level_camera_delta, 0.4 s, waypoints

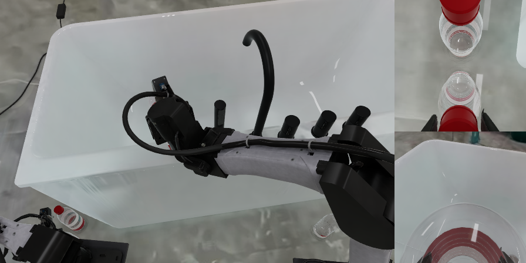R -101 537 431, -35 40 85, 92 -3 40, 58. L -570 1075 263, -12 90 41, 97 1 24, 38. Camera 1285, -3 83 56, 100 4 0

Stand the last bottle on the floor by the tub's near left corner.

R503470499504501506489 L503502498498500497490
